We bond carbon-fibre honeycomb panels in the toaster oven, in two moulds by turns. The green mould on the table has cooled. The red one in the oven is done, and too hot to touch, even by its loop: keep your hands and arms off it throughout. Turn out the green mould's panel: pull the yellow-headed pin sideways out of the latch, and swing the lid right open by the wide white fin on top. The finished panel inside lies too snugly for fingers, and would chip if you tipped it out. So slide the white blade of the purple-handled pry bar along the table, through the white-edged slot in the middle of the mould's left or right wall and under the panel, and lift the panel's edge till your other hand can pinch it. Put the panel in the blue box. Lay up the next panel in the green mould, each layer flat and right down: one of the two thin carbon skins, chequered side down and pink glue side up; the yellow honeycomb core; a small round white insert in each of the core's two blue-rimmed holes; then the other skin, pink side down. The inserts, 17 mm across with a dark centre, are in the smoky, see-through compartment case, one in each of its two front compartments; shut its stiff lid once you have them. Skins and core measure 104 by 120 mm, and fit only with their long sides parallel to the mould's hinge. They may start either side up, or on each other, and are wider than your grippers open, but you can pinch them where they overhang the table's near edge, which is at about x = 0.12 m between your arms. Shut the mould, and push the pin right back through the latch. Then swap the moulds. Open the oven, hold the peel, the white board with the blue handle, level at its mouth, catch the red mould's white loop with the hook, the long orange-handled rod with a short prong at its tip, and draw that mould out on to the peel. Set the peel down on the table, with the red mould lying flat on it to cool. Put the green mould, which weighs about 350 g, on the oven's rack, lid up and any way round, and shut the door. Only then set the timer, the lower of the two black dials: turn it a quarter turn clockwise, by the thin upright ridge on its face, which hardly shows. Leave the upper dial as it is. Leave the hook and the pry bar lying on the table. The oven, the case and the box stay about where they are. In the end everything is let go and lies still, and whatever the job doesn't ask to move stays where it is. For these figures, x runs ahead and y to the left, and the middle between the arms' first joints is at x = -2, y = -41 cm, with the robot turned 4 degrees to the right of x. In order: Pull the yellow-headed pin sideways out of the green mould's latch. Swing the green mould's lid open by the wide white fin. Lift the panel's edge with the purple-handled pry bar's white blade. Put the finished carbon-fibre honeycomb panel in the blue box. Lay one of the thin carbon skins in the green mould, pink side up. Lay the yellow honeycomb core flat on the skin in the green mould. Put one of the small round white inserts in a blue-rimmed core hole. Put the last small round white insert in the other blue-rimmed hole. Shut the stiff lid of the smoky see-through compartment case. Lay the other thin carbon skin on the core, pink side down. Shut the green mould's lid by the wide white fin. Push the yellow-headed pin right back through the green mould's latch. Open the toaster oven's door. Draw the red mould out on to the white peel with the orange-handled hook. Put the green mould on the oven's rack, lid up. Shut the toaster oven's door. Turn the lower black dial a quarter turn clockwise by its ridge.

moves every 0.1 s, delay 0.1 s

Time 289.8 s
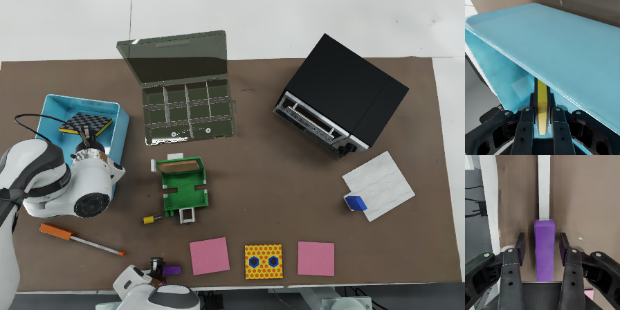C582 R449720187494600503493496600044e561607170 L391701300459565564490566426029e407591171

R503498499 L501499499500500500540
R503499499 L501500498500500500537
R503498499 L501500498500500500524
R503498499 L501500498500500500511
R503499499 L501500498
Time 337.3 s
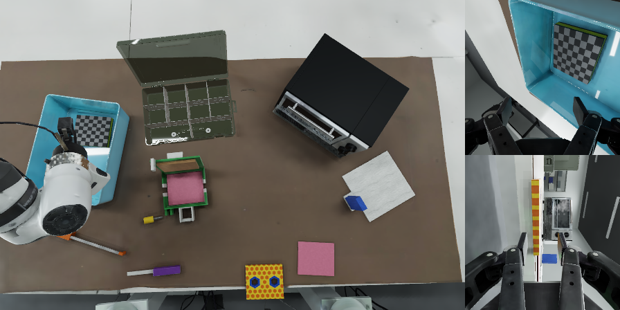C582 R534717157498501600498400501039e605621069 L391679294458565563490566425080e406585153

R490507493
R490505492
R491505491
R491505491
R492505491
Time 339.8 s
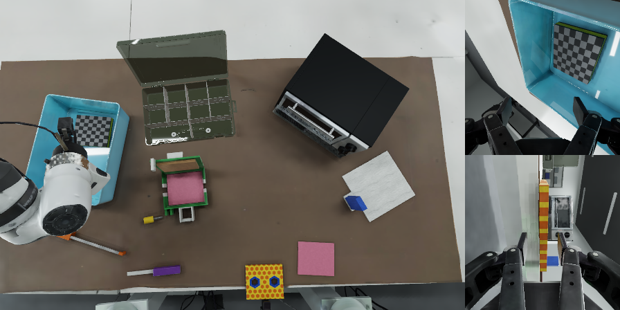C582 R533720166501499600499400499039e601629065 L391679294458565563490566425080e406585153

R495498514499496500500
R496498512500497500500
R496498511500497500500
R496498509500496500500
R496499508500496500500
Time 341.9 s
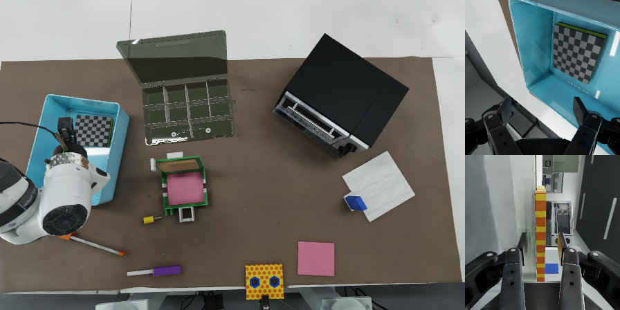C582 R531719170497499600499400499039e601629065 L391679294458565563490566425080e406585153

R501501499500501500460
R501501499500501500461
R501501499500501500478
R501501499500501500489
R501501499500501500489
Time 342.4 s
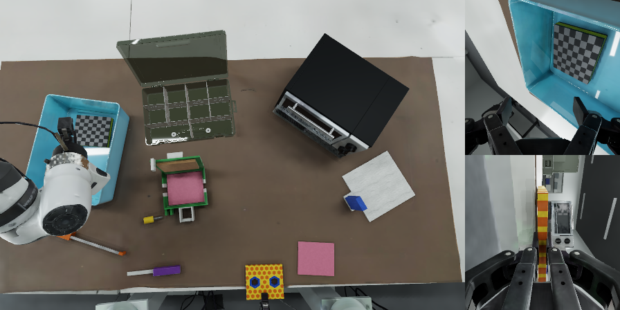C582 R531719170497499600499400499011e601629065 L391679294458565563490566425080e406585153

R501501499500501500489
hold
hold
hold
hold
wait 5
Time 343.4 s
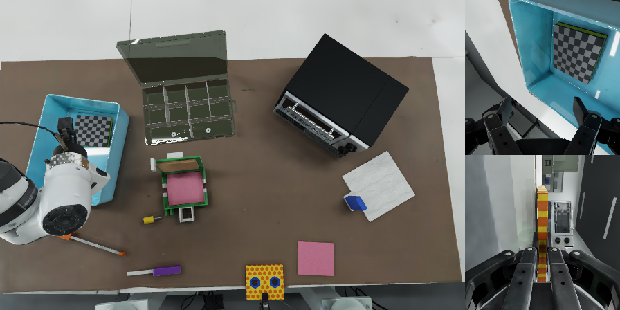C582 R532719170497499600499400499011e600628065 L391679294458565563490566425080e406585153

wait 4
R500497500
R500493499
R500482497
R500471495
R489459505495499500490
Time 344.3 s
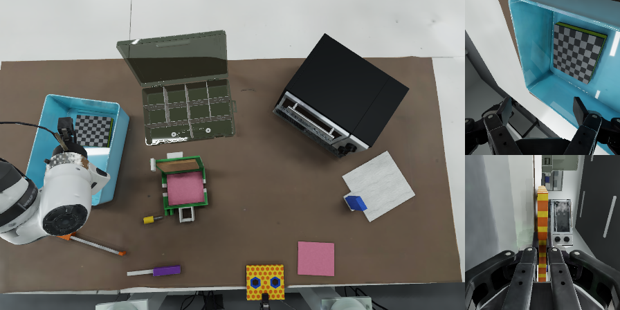C582 R532717170499498600500400498011e600626066 L391679294458565563490566425080e406585153

R478451517489497499490
R474455528487496497490
R477466535485497496490
R480477537486497495490
R485486528489496495490
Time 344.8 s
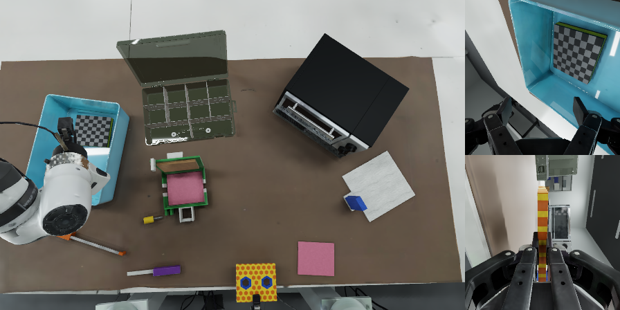C582 R522702176498509600504400509011e602616072 L391679294458565563490566425080e406585153

R482488528491495495490
R479488531492495495490
R475486536492495495490
R479488531493496495490
R476487532493496495490
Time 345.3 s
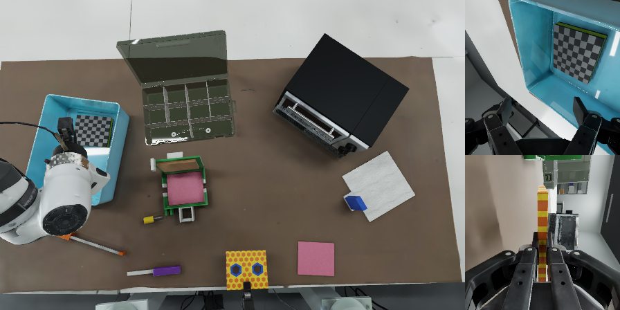C582 R514696189497521598503402521011e597609078 L391679294458565563490566425080e406585153

R473487532492496496490
R469487535492495496490
R474489530493496496490
R474490532492496496490
R473491533492496496490
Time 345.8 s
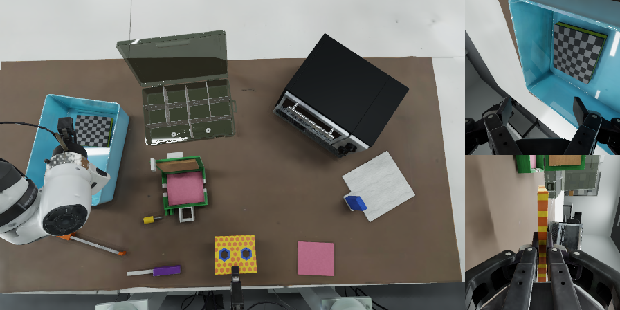C582 R506692199496528596502404528011e589607083 L391679294458565563490566425080e406585153

R470490536491495496490
R475492530493495496490
R474493532492495496490
R472494533492495496490
R469494536492494496490
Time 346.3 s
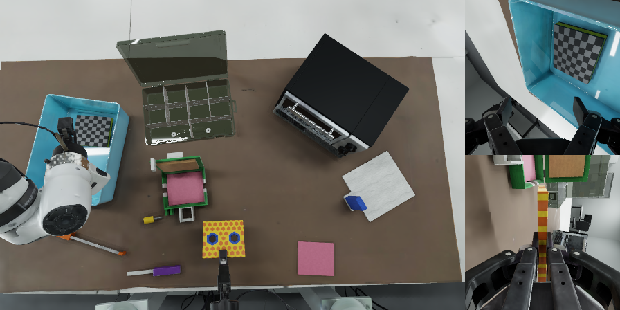C582 R497689212495537593502407537011e579603093 L391679294458565563490566425080e406585153

R473495530493495496490
R472497531493495497490
R470498532492494497490
R467499534492494497490
R472499529493494497490
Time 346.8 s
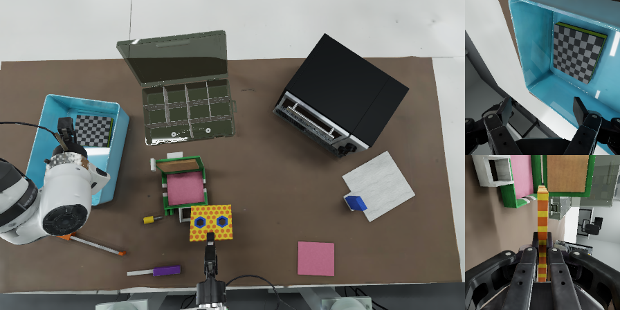C582 R489688223494544590501410544011e571601104 L391679294458565563490566425080e406585153

R472500531493494497490
R471501531492494497490
R468502534491495497490
R473502528493495497490
R473503528493495498490
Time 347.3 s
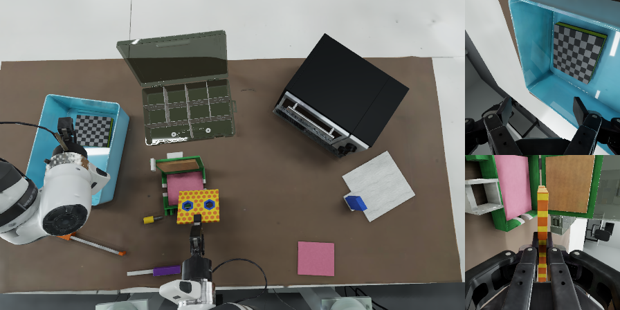C582 R478689236493552585499415553011e563600119 L391679294458565563490566425080e406585153

R475504525494495498490
R476505522494495498490
R478504520495495498490
R481503517496495498490
R483501514497495498490
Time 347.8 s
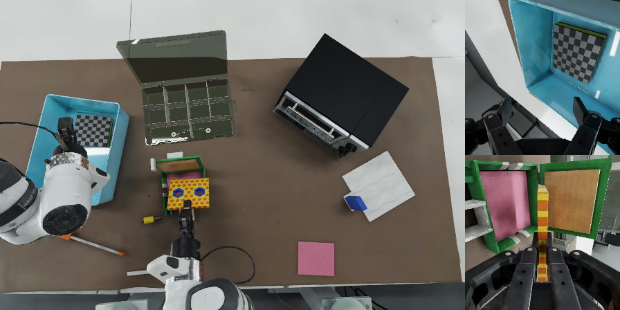C582 R472691245492559581499419559011e558601129 L391679294458565563490566425080e406585153

R485501511498495498490
R488500508499495498490
R490501507499496498490
R490501507499496498490
R489502508499496498490
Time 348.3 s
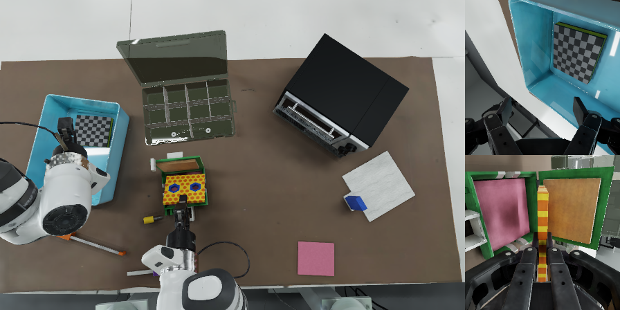C582 R469691247492561579499421562011e557602133 L391679294458565563490566425080e406585153

R489502510499495497490
R490501509500495497490
R492500507500496497490
R493500505501496498490
R493500503501496498490
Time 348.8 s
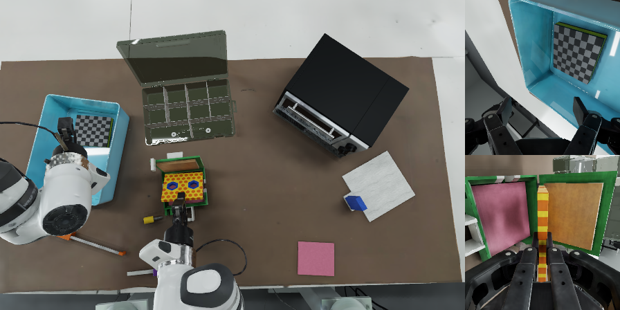C582 R467692249491563577498422563011e556603136 L391679294458565563490566425080e406585153

R494499503501496498490
R494499503501496498490
R495500503502497498490
R496500504502498498490
R498501503
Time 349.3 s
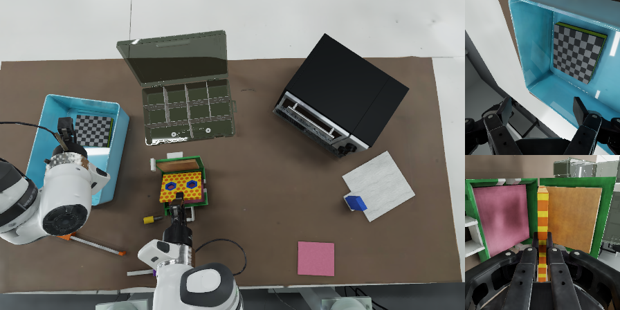C582 R466692249490563577496423563011e556603136 L391679294458565563490566425080e406585153

R499500503
R500500503
R500499502
R501498501
R501498500
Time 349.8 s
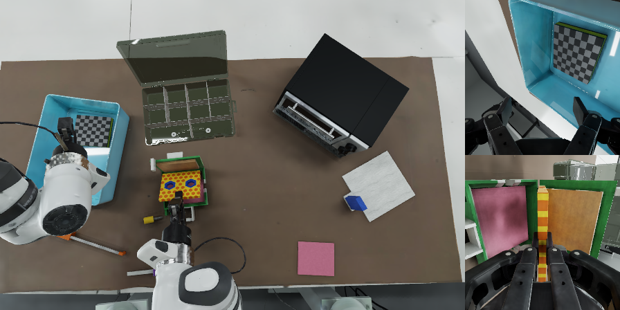C582 R466692250490562578494422562011e554604135 L391679294458565563490566425080e406585153

R501498499
hold
R501500498
R501500498
R501500498
R501500498
R501503498
R501506498
R501511499
R501516500
R502520500
R502522501500500501490
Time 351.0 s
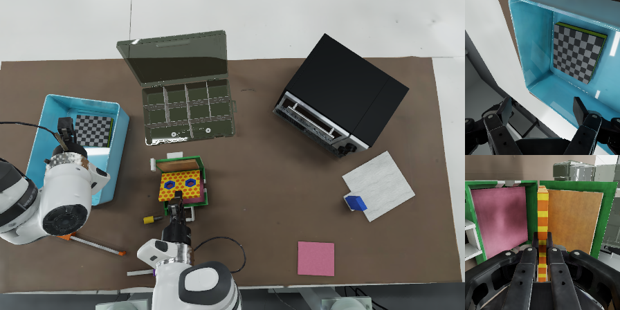C582 R465694250490562578493421561011e553605135 L391679294458565563490566425080e406585153

R502519502
R502517502
R503515503
R503515503
R503513503
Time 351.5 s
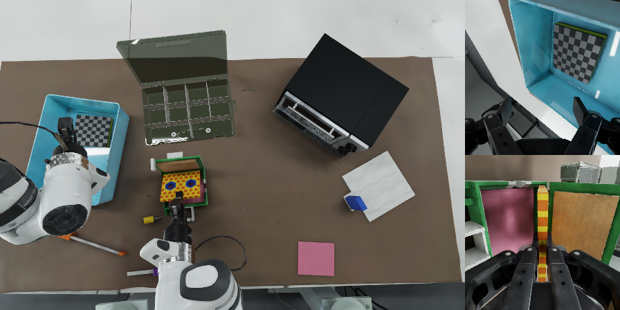C582 R465698250490562578492421561011e551608134 L391679294458565563490566425080e406585153

R503513503
R502514503
R502513502
R501512502
R501510501
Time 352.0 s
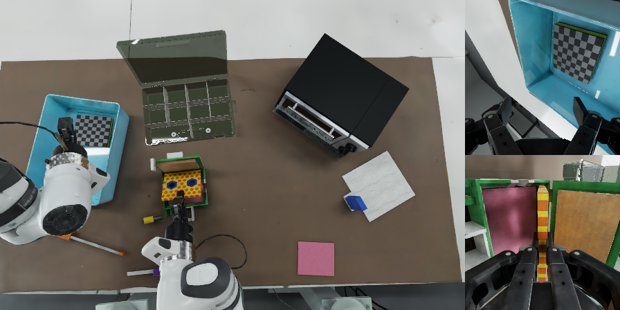C582 R465700250490561578492421561011e550609134 L391679294458565563490566425080e406585153

R502509501
R502507501
R502507501
R502506501
R501505501
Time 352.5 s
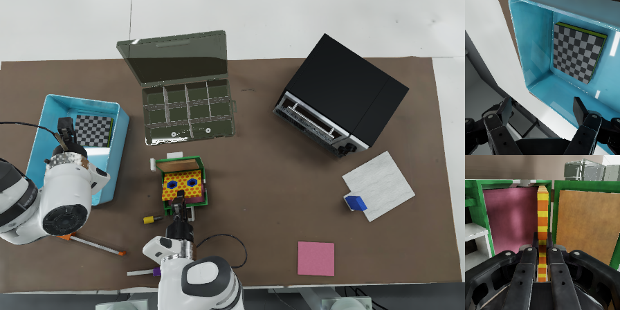C582 R465701250489561578494421561011e549609134 L391679294458565563490566425080e406585153

R501505501
R501505501
R502505501
R502504501
hold
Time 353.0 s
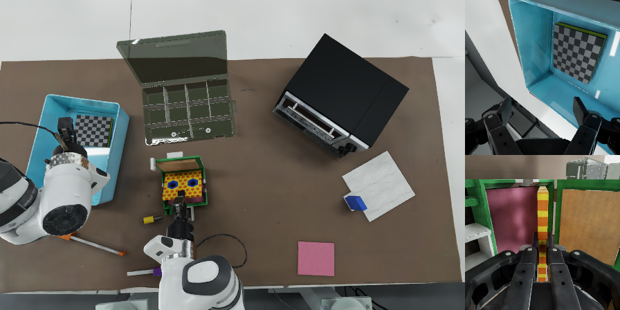C582 R466703250489562578495422562011e549610134 L391679294458565563490566425080e406585153

hold
hold
hold
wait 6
R500498500501500500540 L507499501500495497500
R500498500501500500540 L515499501499490494500
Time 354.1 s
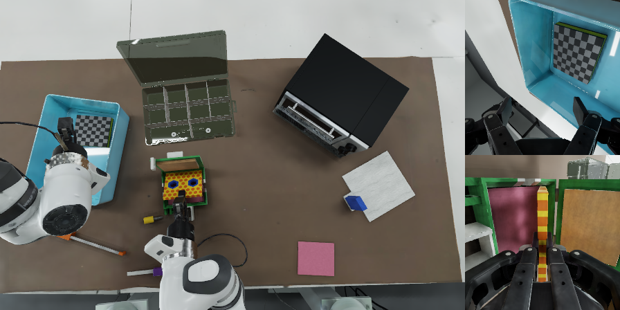C582 R466703251489562578494422562011e549610135 L391679294458566563491566425080e406585153

R500496498500500500540 L525499503498484490500
R500495496500500500540 L532498505498481489500
R501490490500500500540 L535498508498479488500
R501486485500500500532 L536499511498478487500
R502478480500500500518 L535504514498477486460
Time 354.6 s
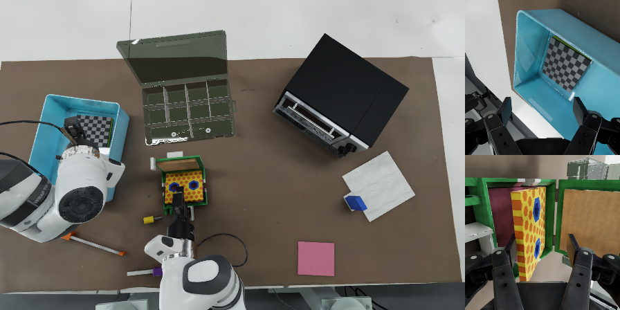C582 R466702250489561578494421561074e550609134 L401678291455574549519562424080e409585154

R504473477500500500506 L535508517499476486460
R517469477 L534512519499476486460
R531468478 L534514520499476486469
R534476482496501500500 L526512520499481490486
R543488481495501500500 L522511520500484491493
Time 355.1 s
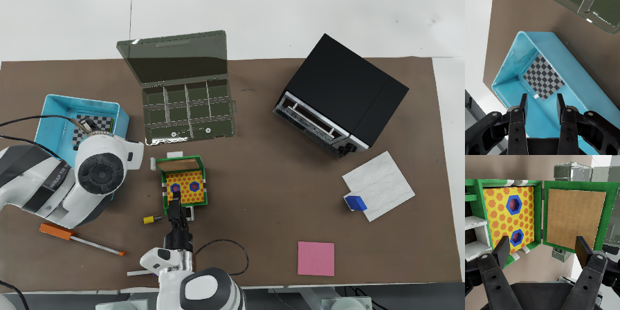C582 R468691246489558581494418558080e555604130 L413680292457583534549554432033e412587160

R548500479495500500500 L520510519500484492500
R554507478495500500500 L521511517500484491500
R544510478495500501500 L517509516500486493500
R544512477494499501500e528483487 L519510516500486492500
R544512478495499501500 L520511516500485492500
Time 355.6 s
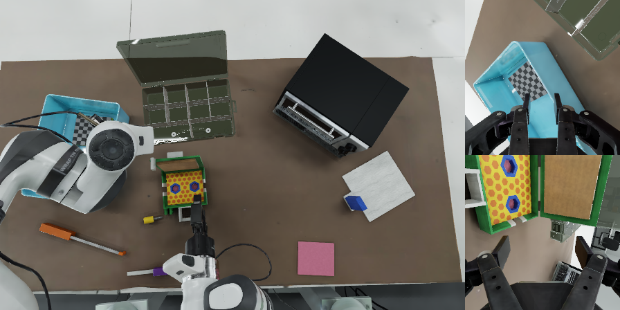C582 R482689244490558581494419558080e564597126 L419682293460588527563548439033e414589165

R549511479495499501500 L523513516500483491500
R538512481496499501500 L517511517500487493500
R524512483496499500500 L522514517500484492500
R511512486496499500500 L526517517499480489500
R505511489496499500500 L532520517499476487500
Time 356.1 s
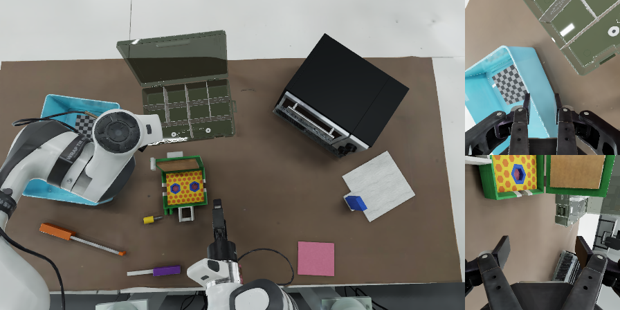C582 R495690241490559580495419559080e570595121 L426684293465592519577539450033e416591170

R504510490496499500500 L536523519498475486500
R504510491496499500500 L536526520498474486500
R503509491496499500500 L536527521498473486500
R502506493497499500500 L535529521498473486500
R501503496 L533528520498474487500
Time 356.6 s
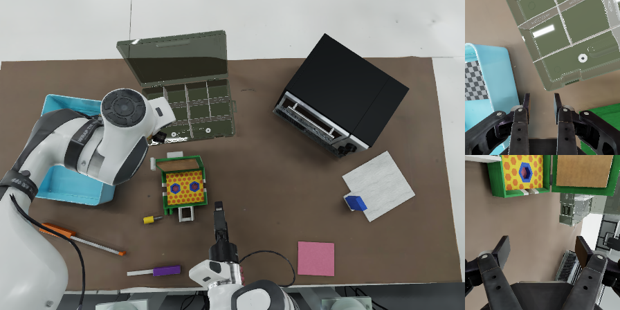C582 R496692239490561579494421561080e571594121 L441691294480598506595520477033e419596178

L523523519499480490500
L519520518499482492500
L516518517499484492500
L515517516499485493500
L513516515500487494500
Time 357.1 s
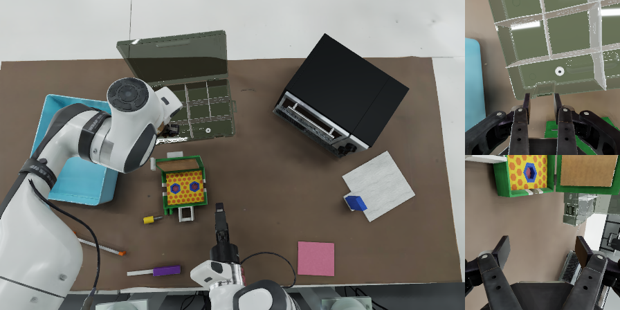C582 R496693238489562578495422562080e572593122 L449697296490600501599510495033e421600184

L510515515500488495500
L508514515500490495500
L507514516500490496500
L507514517501491496500
L507514517501491496500
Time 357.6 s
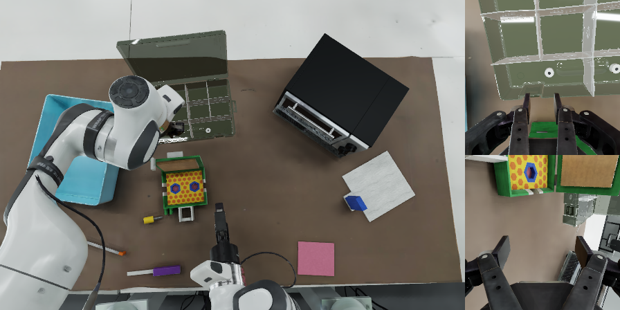C582 R496693238489562578494422562080e572593122 L453700296496600499600505505033e421601186

L507514517501491496500
L504512517501493497500
L502511518502494497500
L500509518502495498500
L499508517502496498500
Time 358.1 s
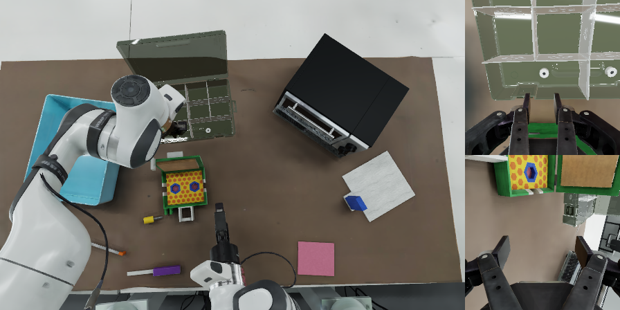C582 R496693238489562578494422562080e572593122 L455701296498600498600502509033e421602187

L499508517502496498500
L499508517502496498500
L499508515502496498500
L499507511
L500504506
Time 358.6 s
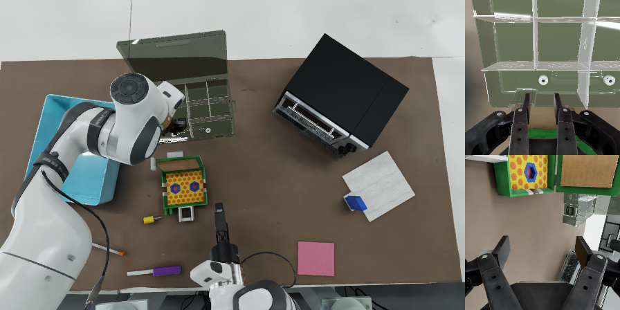C582 R496693238489562578494422562080e572593122 L455703299499600500599501512033e421604188

hold
L501497499
L501497497
L500497497
L499498496
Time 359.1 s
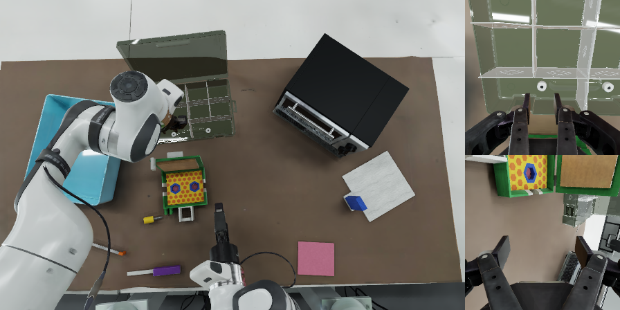C582 R496692238489562578494422562080e572593122 L455704301500600500599500513033e421605190

L498498497
L498498497
L498498497
L498499496
L498499496
L498500496
L498501496
L498501497
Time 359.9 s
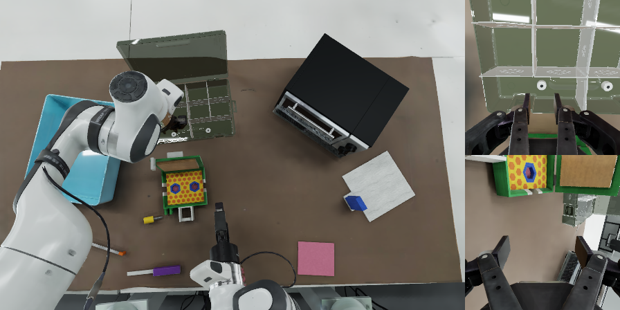C582 R496692239489562578494421562080e572593122 L455703300500600500599500513033e421605190

L499501498
hold
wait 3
L500505501
L500510501
L500517502
